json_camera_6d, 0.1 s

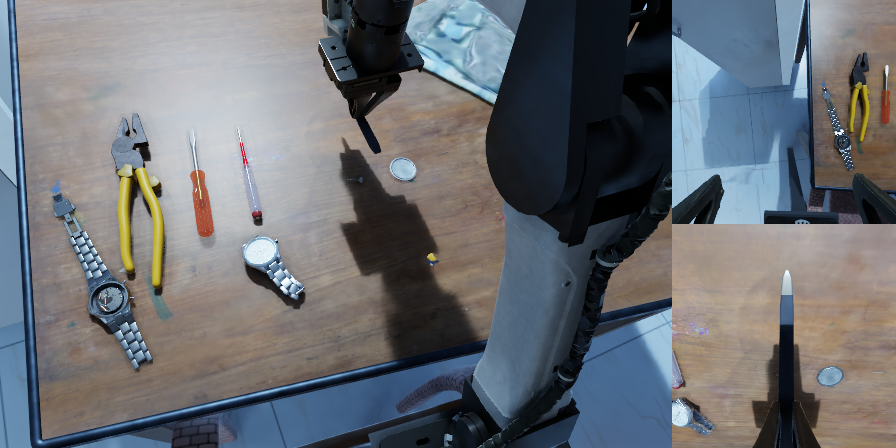R 29 -143 582, -11 47 88, 92 -28 26, 10. L -377 -40 242, -24 2 97, 95 -21 24, 93. Camera 542, 12 -45 -89
{"right": {"position": [0.029, -0.143, 0.582], "rotation": [-0.366, -0.839, 0.402, 0.924, -0.277, 0.263], "gripper": 0.010}, "left": {"position": [-0.377, -0.040, 0.242], "rotation": [-0.213, -0.977, -0.031, 0.947, -0.214, 0.238], "gripper": 0.093}}

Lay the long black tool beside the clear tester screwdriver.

{"right": {"position": [-0.032, -0.122, 0.575], "rotation": [-0.266, -0.891, 0.367, 0.955, -0.191, 0.229], "gripper": 0.000}, "left": {"position": [-0.377, -0.040, 0.242], "rotation": [-0.213, -0.977, -0.031, 0.947, -0.214, 0.238], "gripper": 0.093}}
